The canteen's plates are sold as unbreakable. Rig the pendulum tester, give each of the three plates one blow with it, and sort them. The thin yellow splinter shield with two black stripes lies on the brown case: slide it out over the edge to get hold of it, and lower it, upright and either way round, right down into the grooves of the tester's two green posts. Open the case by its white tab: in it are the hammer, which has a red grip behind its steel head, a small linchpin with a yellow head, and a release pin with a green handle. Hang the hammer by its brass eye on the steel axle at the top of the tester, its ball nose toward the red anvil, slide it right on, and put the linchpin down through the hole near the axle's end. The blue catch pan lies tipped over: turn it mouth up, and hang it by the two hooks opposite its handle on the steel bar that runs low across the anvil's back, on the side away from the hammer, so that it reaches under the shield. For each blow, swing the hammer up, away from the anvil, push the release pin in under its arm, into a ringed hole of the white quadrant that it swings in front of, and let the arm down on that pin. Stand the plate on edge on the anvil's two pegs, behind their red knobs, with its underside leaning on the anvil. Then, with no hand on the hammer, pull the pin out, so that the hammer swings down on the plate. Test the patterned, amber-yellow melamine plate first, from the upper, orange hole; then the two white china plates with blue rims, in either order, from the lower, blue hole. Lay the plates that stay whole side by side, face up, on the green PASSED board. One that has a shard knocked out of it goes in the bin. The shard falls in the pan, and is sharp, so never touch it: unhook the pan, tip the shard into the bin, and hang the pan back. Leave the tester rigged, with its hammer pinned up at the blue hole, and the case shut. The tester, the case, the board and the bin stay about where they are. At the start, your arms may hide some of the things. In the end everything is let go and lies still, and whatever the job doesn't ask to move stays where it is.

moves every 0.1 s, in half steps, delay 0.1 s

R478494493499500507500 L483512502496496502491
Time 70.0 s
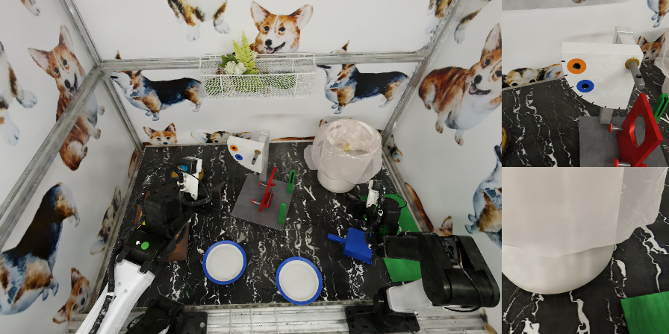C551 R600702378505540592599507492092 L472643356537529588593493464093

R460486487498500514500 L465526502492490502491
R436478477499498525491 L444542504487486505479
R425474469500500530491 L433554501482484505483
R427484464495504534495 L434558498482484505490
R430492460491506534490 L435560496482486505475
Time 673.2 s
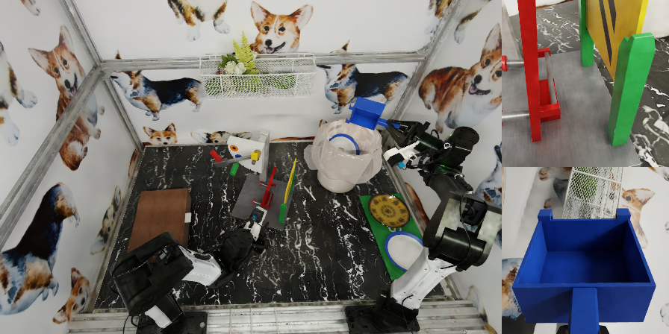C551 R607637404427493568480407469016 L511699352551533579584500446028

R496518502532502479490
R496520502531504482490
R496518500531504482490
R496518500531502482490
R497516499531502482490
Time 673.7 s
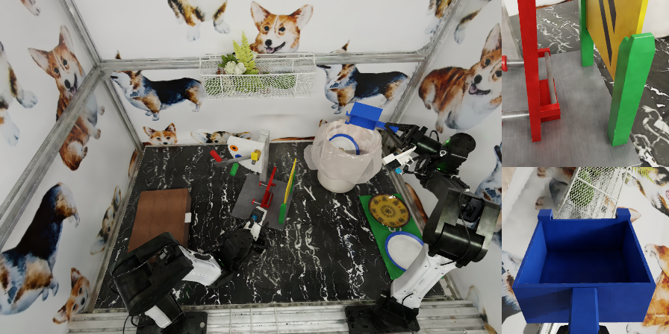C551 R606638402424491564468419451016 L511699352551533579584500446028

R497516499529502483490
R497516499527502483490
R499514498527502483490
R500516500526504484490
R503516501527504486490
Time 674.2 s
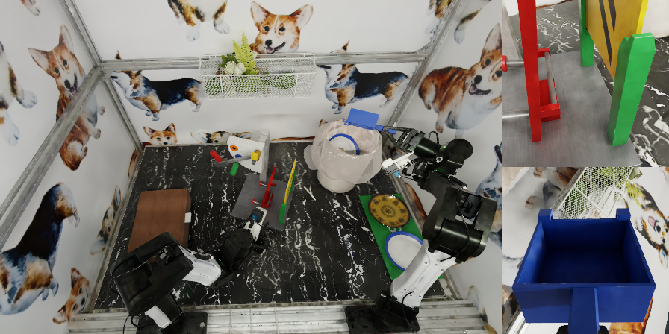C551 R604640401420491559460434436016 L511699352551533579584500446028

R503514501523504488490
R504514503521504489490
R506508503513506495490
R507504505509508500490
R509504509505508504490
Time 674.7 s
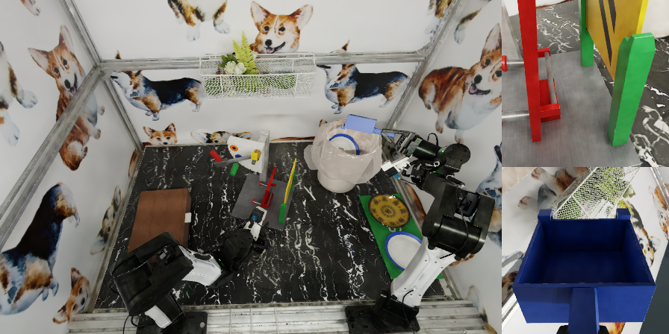C551 R604641399418492556456447428016 L511699352551533579584500446028

R508504512501508506490
R508504512499508507490
R509504513497508508490
R509504513498508510490
R509504513498510510490
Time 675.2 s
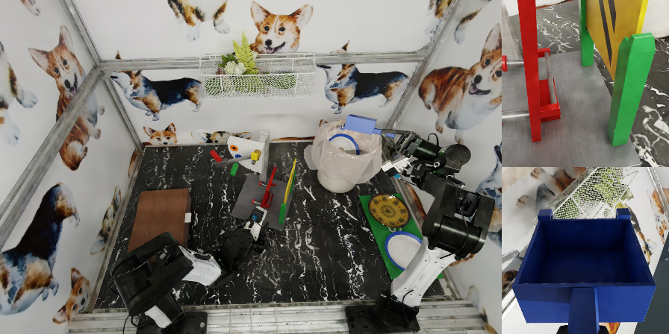C551 R603641399417492556456449427016 L511699352551533579584500446028

R509504513498510510490
R509504513497510511490
R509504513497510511490
R509504513497510511490
R509504513497510511490
R511500517490510516490
R512498519484510522490
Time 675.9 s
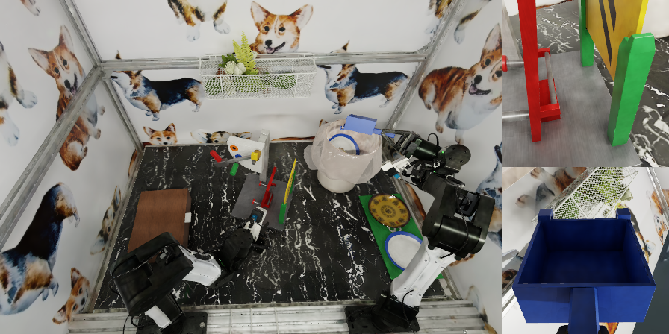C551 R603641399417492556455449426016 L511699352551533579584500446028

R514490522473512530490
R515484524464516539490
R516476526457518543490
R515466524453518545490
R512460519453518545490
